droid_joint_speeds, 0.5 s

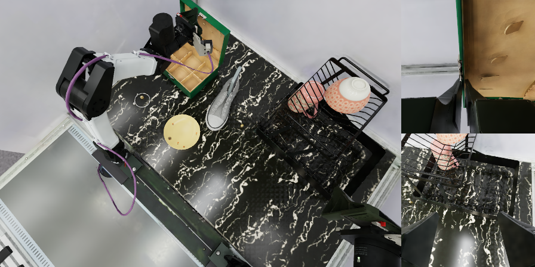R joints -3 62 73 -32 -14 -4, 335 -284 346, 92 19 -34, 20 -98 -2, 84. L joints 8 110 65 42 11 90, 565 394 228, 100 -4 -5, -5 0 -100, 4. Camera 149 -5 763, 18 16 -97, 67 -74 0

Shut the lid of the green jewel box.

[0.00, 0.00, 0.00, 0.00, 0.00, 0.00, 0.00, 0.03, 0.10, -0.36, 0.82, 0.01, -0.10, 1.00]
